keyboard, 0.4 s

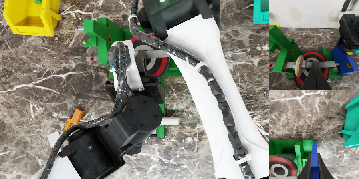R -74 598 186, -1 97 25, 100 1 -1, 14. L -179 580 109, 1 47 88, 100 0 -1, 0. Camera 692, -31 95 8, 95 32 0

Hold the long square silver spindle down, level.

R> d1 s2 x14
